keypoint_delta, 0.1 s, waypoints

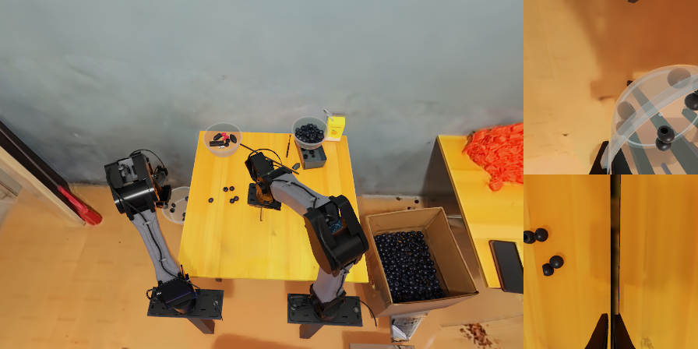R 2 925 499, -13 95 30, 99 15 -5, 7. L -356 1067 555, 16 99 -2, 99 -16 -2, 3. Camera 1000, 0 84 54, 100 0 0

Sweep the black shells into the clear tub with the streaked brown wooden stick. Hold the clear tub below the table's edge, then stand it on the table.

R509498491502503488489502489 L501499499493502502502500501
